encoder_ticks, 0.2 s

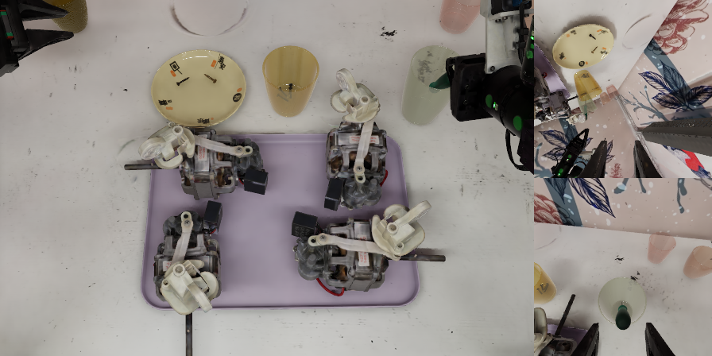R joints 7 79 51 -4 -2 -2, 420 -256 190, 83 11 -55, 14 -99 1, 38. L joints 9 102 85 -36 49 -100, 456 250 223, 50 -68 -54, 85 25 47, 22. Camera -2 1 728, 44 -1 -90, -1 -100 0
2123,2951,2628,2002,2030,2027,38,2150,3208,3019,1633,2607,907,22

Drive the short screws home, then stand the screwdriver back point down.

2121,2848,2610,1903,2028,2028,38,2150,3208,3019,1633,2607,907,22
